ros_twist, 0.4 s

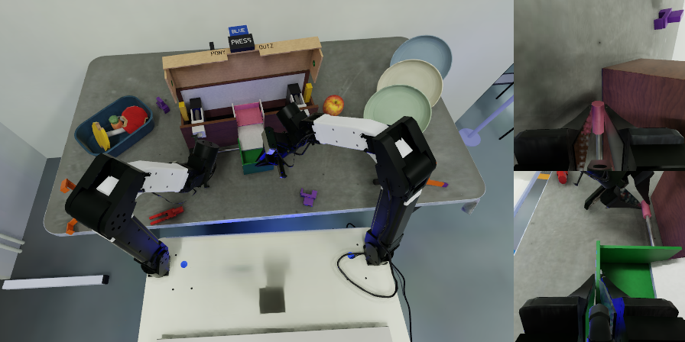R 279 12 63, -9 70 -71, 99 14 0, 4. L 345 194 22, 74 11 -67, 66 8 75, 14. Camera -150 31 819, 47 -1 -88, -5 -100 -1

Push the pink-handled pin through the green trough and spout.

right_twist: {linear: {x: 0.000, y: 0.000, z: 0.000}, angular: {x: 0.00, y: 0.00, z: 0.00}}
right_gripper: {position: 0.000}
left_twist: {linear: {x: 0.004, y: -0.025, z: 0.000}, angular: {x: 0.00, y: 0.00, z: 0.00}}
left_gripper: {position: 0.008}
